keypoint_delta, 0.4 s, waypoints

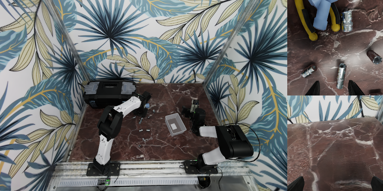R 363 794 492, 5 38 93, 100 5 -8, 91. L -20 836 443, 0 100 9, 95 3 -32, 40. Camera 896, 1 79 61, 100 -1 0

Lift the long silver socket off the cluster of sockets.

L509506503496500478506503480
